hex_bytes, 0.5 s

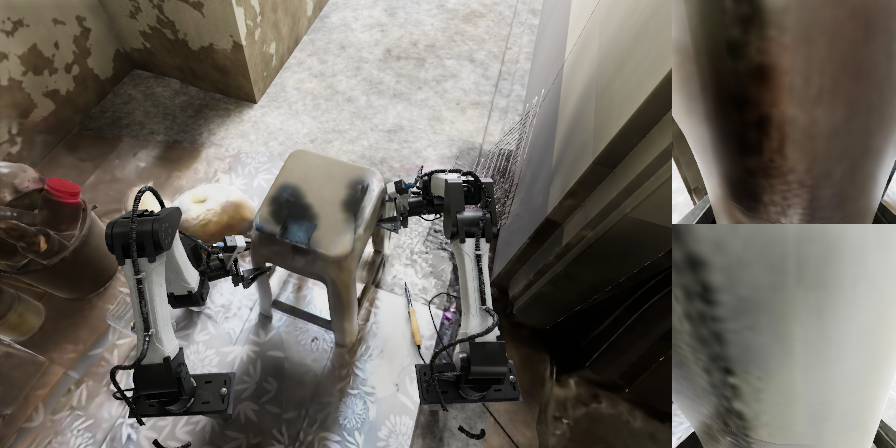R 93 907 593, -99 12 -5, -5 -2 100, 79. L -204 897 450, 92 13 37, 37 0 -93, 79. Camera 1219, -1 85 52, 100 1 0

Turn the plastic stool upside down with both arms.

BBE80F78D8047F681A4A5B9D83977D7FB7E97E03B8
